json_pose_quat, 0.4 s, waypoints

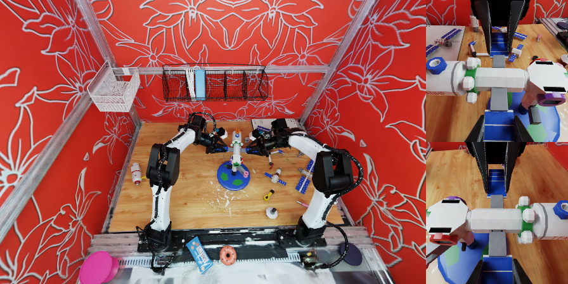R 380 -110 161, 9 85 -52, 99 -12 -1, 31. L 394 17 160, -10 -89 -45, -99 11 1, 31. Camera -148 96 863, 64 -2 -77, -3 -100 1
{"right": {"position": [0.380, -0.110, 0.161], "rotation": [0.327, -0.653, -0.579, -0.362], "gripper": 0.031}, "left": {"position": [0.394, 0.017, 0.160], "rotation": [0.394, 0.569, -0.632, 0.349], "gripper": 0.031}}

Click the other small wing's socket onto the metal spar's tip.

{"right": {"position": [0.379, -0.111, 0.161], "rotation": [0.323, -0.655, -0.579, -0.362], "gripper": 0.000}, "left": {"gripper": 0.000}}
